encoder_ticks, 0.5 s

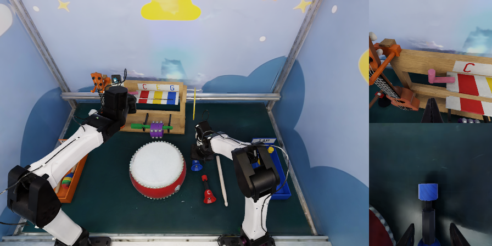R joints 22 110 69 -29 -9 21, 377 -126 28, 25 27 -93, 7 -96 -26, 45. L joints -23 94 83 -12 -29 -12, 483 175 313, 93 11 -34, 12 -99 -1, 0. Camera -130 -60 893, 64 -1 -77, 0 -100 1
2302,3305,2828,1718,1951,2286,45,1781,3121,2992,1906,1720,1917,0

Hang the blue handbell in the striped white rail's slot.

2311,3317,2824,1750,1956,2297,45,1781,3121,2992,1907,1720,1917,0
